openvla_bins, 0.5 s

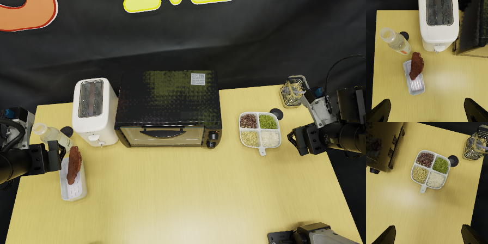R 326 29 581, -10 -1 100, 95 -31 9, 81. L -350 78 545, -3 -6 100, 99 -11 3, 92. Camera 835, -1 -44 -90

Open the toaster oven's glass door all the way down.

71 133 131 136 118 84 202 128 128 128 128 128 128 255
